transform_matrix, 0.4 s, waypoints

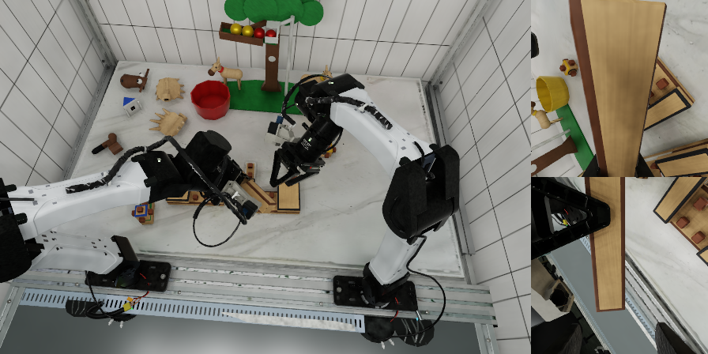R 195 -59 201, -46 52 -72, 44 -58 -69, 56. L 210 34 159, 37 -54 -76, -57 51 -64, 22. Camera -147 -41 847, 48 3 -88, 7 -100 1
right matrix: 0.776 0.436 -0.455 0.195 0.629 -0.579 0.519 -0.059 -0.038 -0.689 -0.724 0.201; gripper: 0.056
left matrix: -0.733 -0.568 0.373 0.210 -0.670 0.513 -0.536 0.034 0.113 -0.644 -0.757 0.159; gripper: 0.022

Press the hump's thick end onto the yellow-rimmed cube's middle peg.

right matrix: 0.774 0.406 -0.486 0.187 0.630 -0.571 0.526 -0.057 -0.064 -0.713 -0.698 0.207; gripper: 0.055
left matrix: -0.745 -0.536 0.398 0.213 -0.659 0.496 -0.566 0.029 0.106 -0.683 -0.722 0.167; gripper: 0.000
